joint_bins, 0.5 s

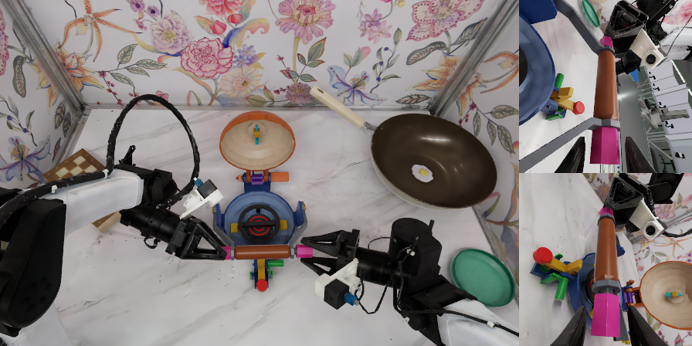R joints 18 66 16 26 -49 -76, 229 -96 127, 34 90 -28, 59 3 81, 40. L joints -15 109 65 -68 74 51, 228 75 127, -35 -90 -25, -52 -3 85, 38. Camera 8 8 696, 58 -1 -81, 0 -100 1

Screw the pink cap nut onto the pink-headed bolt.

128 129 128 129 127 127 110 128 128 128 128 128 128 105
